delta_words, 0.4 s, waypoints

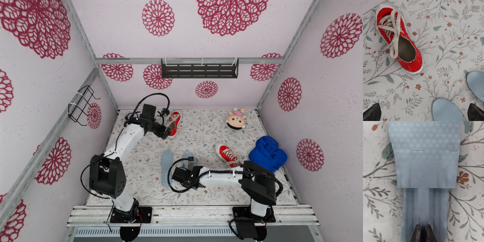R 56 863 301, 0 91 41, 100 -2 5, 7. L -102 700 527, 39 79 48, 77 0 -64, 92. Camera 890, 0 77 64, 100 0 0

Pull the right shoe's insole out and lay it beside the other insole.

R left 13 down 5 away 7 tipaway 3 tipleft 1 close 7 L right 3 up 2 away 2 tipaway 1 tipright 1 open 1
